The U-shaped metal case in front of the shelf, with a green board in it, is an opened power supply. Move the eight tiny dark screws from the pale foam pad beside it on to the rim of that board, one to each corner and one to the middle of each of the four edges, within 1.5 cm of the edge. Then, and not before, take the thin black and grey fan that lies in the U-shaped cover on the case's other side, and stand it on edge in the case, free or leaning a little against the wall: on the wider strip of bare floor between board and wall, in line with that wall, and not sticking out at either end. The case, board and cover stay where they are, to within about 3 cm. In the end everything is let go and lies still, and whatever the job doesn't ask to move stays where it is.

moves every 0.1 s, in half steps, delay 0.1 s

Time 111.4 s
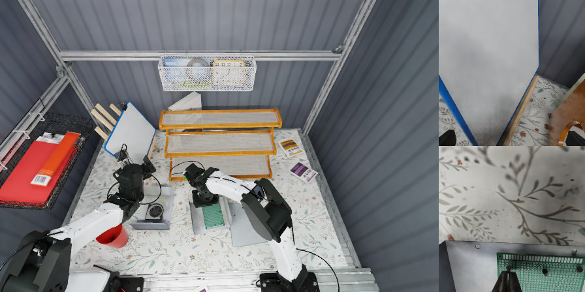C551 R487714346491599509598507520002 L416672373469528591591480537092

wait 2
R500502500
R496506500
R496508500
R497510501499500497500
R500510500
R501508503
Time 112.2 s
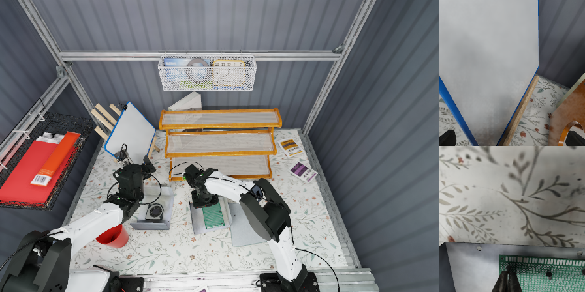C551 R486715346491599509598507520002 L416672373469528591591480537092

R502506501
R502504501
R502504501499500497514
R502504501499500497507
R502504501
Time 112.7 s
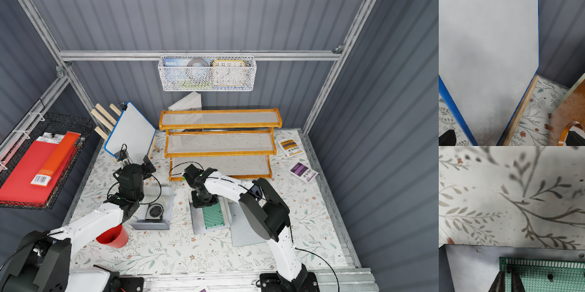C551 R486715347491599509598507520011 L416672373469528591591480537092

R505504498
R505502498
R505502498
R505502498
R505488498
R507472499
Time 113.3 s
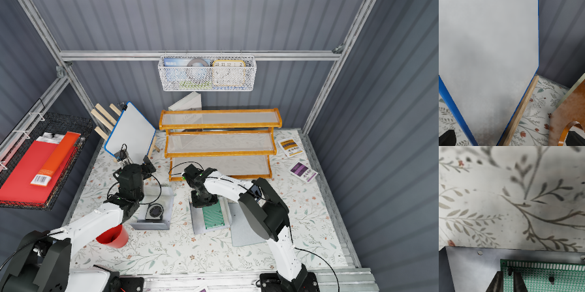C551 R486715347492599508598507520010 L416672373469528591591480537092

R526472497499500493500
R543472494499500488500
R554480491498500486500
R555482489495500487500
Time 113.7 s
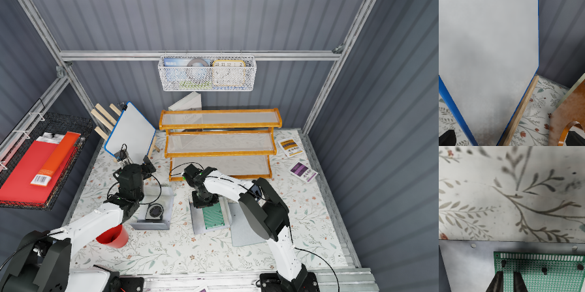C551 R488715345497600506598502520010 L416672373469528591591480537092

R549486491497500492500
R544488493
R531484495
R521484499
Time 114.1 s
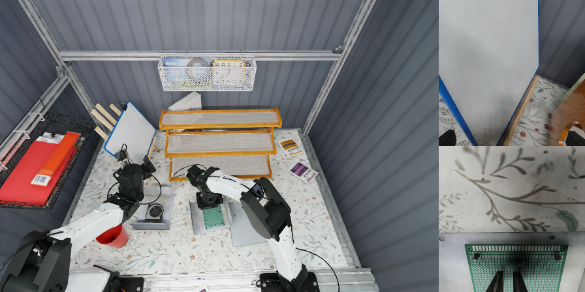C551 R494716343501600503598499519009 L416672373469528591591480537092

R514484503
R514484503
R514484503
R513484502
R510484503
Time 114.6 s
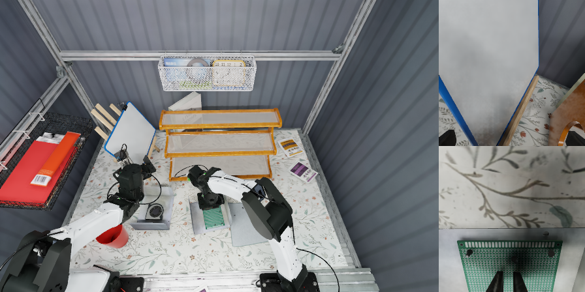C551 R495716343501600503598498519009 L416672373469528591591480537092

R503484504
R498488504
R499494502
hold
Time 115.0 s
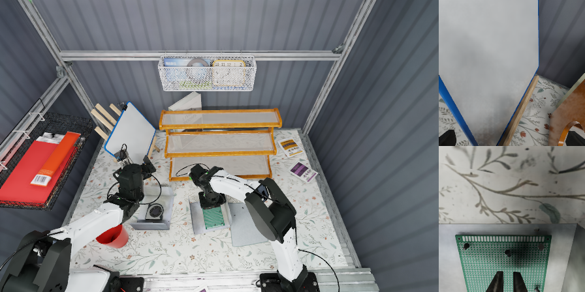C551 R496713344500600505598499520009 L416672373469528591591480537092

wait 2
R500502500500500500495
R500500500500500500495
R498500499500500500495
R499500502
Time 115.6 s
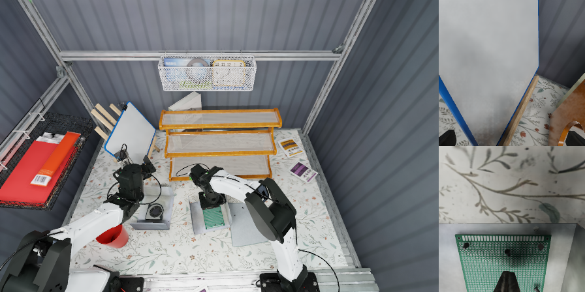C551 R496714344500600505598499520000 L416672373469528591591480537092

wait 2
R499506502498500499507
R498512504
R498514504
R497516505
R496516507
R496516512
R496516513498502499500
R492516516
R493518514
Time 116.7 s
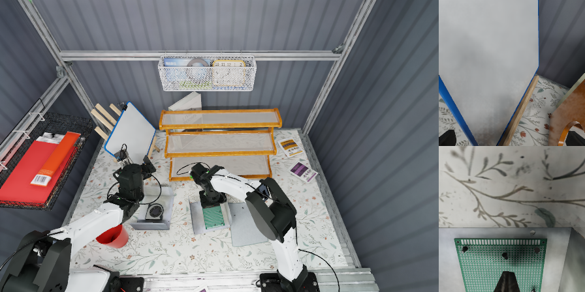C551 R496713345500600505598499519000 L416672373469528591591480537092

R493520514
R496520509
R496520504
R496520503
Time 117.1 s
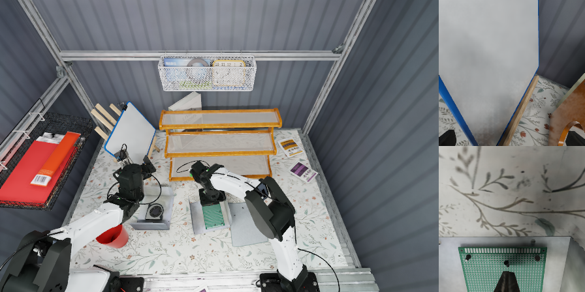C551 R495713347499600506598500519000 L416672373469528591591480537092

R497520501
R495520502
R496520503
R497518501
R499510497
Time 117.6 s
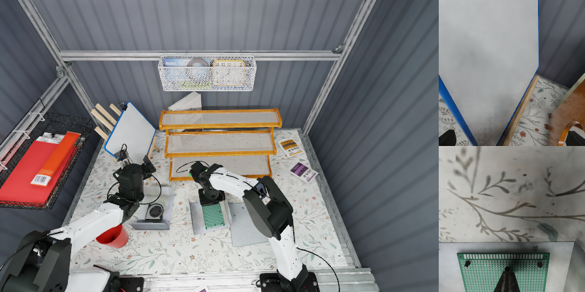C551 R495715348500600505598499519000 L416672373469528591591480537092

R499508497
R499508497
R499508497
R502506496
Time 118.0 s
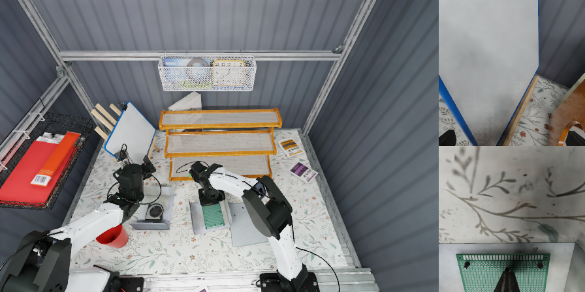C551 R495715348500600505598499519000 L416672373469528591591480537092

R502506496
R502506496
R502506496
R502506496
R502496496500502500500
R502488496501502503500
R502488496501502503515
R502488496501502503515
R499488497503502504510
R492488498502500505500
